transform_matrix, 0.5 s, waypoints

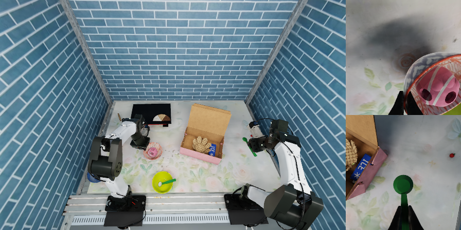R 248 -357 181, 45 12 -88, 25 -97 -1, 11. L 281 236 70, -5 -17 -98, -26 -95 17, 6. Camera -135 77 889, 64 -2 -77, -1 -100 1
right matrix: 0.855 0.253 0.453 0.248 0.220 -0.968 0.125 -0.357 0.470 -0.007 -0.883 0.181; gripper: 0.011
left matrix: 0.965 -0.258 -0.049 0.281 -0.263 -0.950 -0.166 0.236 -0.004 0.173 -0.985 0.070; gripper: 0.006

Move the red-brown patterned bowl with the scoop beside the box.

right matrix: 0.860 0.244 0.449 0.248 0.211 -0.970 0.125 -0.357 0.466 -0.013 -0.885 0.180; gripper: 0.000
left matrix: 0.961 -0.267 -0.074 0.265 -0.276 -0.949 -0.154 0.206 -0.029 0.169 -0.985 0.134; gripper: 0.000
